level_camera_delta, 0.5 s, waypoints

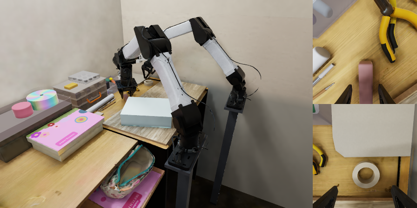R -45 437 1177, -27 95 15, 46 -1 89, 86. L -161 478 960, -10 96 26, 92 -1 38, 44. Camera 489, 0 48 88, 100 0 0

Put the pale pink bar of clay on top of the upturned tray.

R498547506499498499499 L499518501501500501456
